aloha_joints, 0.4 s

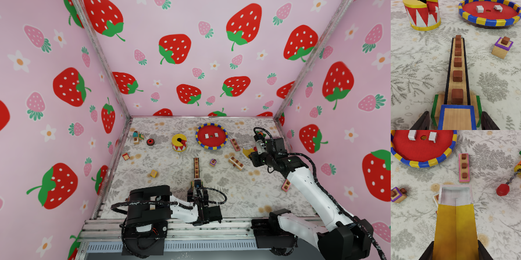R joints 12 63 52 -39 -2 -2, 298 -233 190, 61 16 -77, 26 -96 1, 38. L joints -82 99 38 -17 -64 -77, 181 60 63, 90 2 -43, 2 -100 1, 52. Camera -114 86 904, 63 -2 -78, -2 -100 2
[-1.439, 1.737, 0.667, -0.304, -1.116, -1.351, 0.56, 0.213, 1.098, 0.901, -0.685, -0.026, -0.040, 0.41]

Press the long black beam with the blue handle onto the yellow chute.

[-1.397, 1.754, 0.613, -0.114, -1.087, -1.211, 0.56, 0.213, 1.098, 0.901, -0.685, -0.026, -0.040, 0.00]
